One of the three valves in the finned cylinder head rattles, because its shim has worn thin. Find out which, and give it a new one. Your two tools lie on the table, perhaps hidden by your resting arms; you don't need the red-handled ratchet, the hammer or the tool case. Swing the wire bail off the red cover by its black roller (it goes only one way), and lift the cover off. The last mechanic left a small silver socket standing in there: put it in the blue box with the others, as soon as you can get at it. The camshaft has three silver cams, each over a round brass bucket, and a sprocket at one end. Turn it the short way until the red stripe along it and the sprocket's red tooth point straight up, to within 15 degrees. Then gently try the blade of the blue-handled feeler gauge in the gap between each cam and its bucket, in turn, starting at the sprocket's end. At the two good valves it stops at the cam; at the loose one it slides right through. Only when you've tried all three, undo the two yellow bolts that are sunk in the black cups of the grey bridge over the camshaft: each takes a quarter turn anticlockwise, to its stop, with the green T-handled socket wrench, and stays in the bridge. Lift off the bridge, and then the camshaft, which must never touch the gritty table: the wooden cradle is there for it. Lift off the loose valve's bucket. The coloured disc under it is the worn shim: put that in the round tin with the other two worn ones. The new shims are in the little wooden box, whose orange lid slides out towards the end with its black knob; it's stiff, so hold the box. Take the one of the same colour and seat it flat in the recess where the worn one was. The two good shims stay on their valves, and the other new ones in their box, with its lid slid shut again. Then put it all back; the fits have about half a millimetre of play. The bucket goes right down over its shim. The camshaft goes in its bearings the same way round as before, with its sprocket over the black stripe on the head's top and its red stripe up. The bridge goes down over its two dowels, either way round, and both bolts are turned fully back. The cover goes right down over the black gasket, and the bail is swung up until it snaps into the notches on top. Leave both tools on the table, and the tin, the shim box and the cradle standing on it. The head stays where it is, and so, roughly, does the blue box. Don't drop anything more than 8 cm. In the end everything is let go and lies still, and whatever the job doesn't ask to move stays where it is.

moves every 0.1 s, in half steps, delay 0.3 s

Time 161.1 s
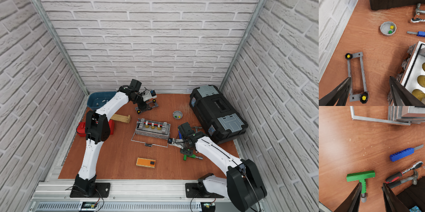C551 R541707334496596529525473593042 L487690403554579527523517404065

R442464517522498534500 L507462415503528516492
R434456516525496537500 L508462407500530518500
R421444514526494544500 L504470400500532521495
R412436512529492550500 L501478400497534521500
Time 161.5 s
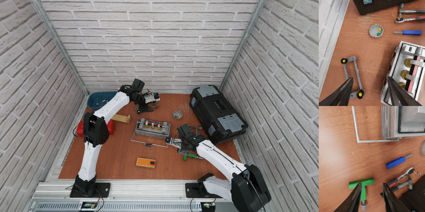C551 R534704335485592536526468591042 L490684394553582523510521403057

R413440505523490549500 L495490411495532521495
R418444504519492548500 L493498420493528519500
R412456495513490547500 L492506434493522517500
R402466486507486550500 L494508443494520514500
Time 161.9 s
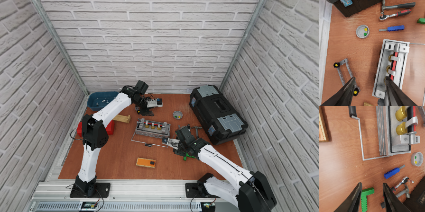C551 R526699334470585543527464589042 L493682383549586516495521402052

R421470490505488541500 L492502456495514510500
R420472486502488541495 L490504466494510508500
R415478480498486540495 L490508471494508508500
R411488470494482538500 L492512473494508508500
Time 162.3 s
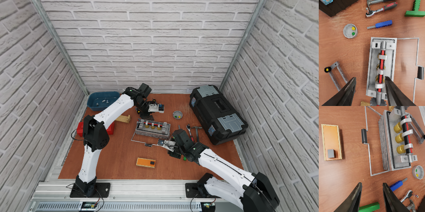C551 R515697331454578543527466590042 L494684376544590509484517403050

R413494463488482538500 L494520473491506508500
R413492457487482539500 L494528476491506508500
R419490458488484538500 L493532477488506508500
R430496461486486532500 L491538478488504508500
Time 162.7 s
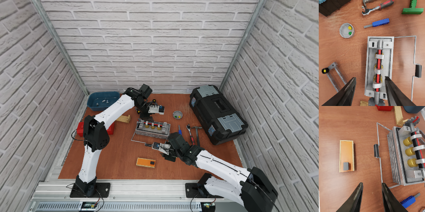C551 R504699325441573534522475594038 L494685374542591507481516403050

R441496467487488528500 L493538480488504508500
R450494475489490523500 L494536481488504508500
R463498482492494518500 L497532484490504507500
R472500493494496514500 L497530484490504507500
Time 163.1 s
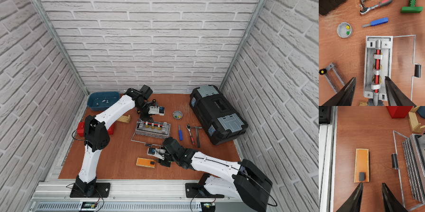C551 R496703317433571521516486598038 L494687373541591505480514403050

R479502497495498510500 L495526483490504507500
R482502498495498507500 L495522483491504505500
R483496499497498508500 L497518484493504507500
R483494499498498510500 L497518484493504507500
